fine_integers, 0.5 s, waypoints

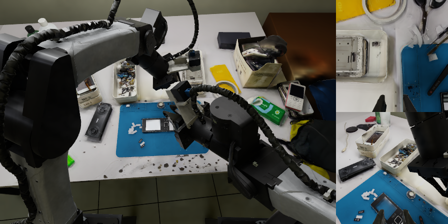R 271 2 146, 63 68 -38, 73 -68 -1, 22. L 405 -20 78, 5 -56 -83, -100 -5 -2, 21. Camera 52 -3 549, 48 2 -88, 2 -100 -1
27147,191,14601,-21093,-9065,-13991,2164,40540,-2030,7756,19382,-18541,6195,2100

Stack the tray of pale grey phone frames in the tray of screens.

27132,185,14574,-21103,-9068,-13976,2178,41621,-4944,7647,18969,-18943,6428,2186
